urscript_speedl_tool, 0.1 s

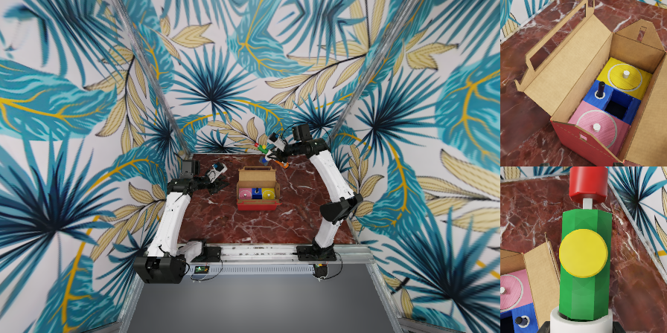R 114 526 510, -73 59 35, 34 -12 93, 34. L -114 589 379, 73 53 43, 51 0 -86, 38. Camera 890, 1 78 63, 100 -2 0

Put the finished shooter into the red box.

speedl(in_tool([0.010, -0.085, 0.036, 0.26, 0.06, 0.00]), a=5) # right
rq_move(255) # right
speedl(in_tool([0.000, 0.000, 0.000, 0.00, 0.00, 0.00]), a=5) # left
rq_move(150) # left
